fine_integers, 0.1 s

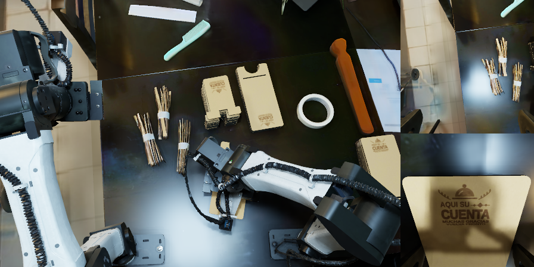R 147 -42 14, 1 1 -100, 22 98 1, 93. L 271 272 319, 47 -1 -88, -2 -100 0, 94. Camera -17 43 918, 33 -1 -94, -4 -100 0
14654,-4214,1369,3445,31115,179,9287,27128,27154,31851,30375,-286,7644,9400

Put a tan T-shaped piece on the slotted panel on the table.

14696,-4000,4424,3513,31168,154,9400,27125,27150,31858,30372,-285,7647,9400
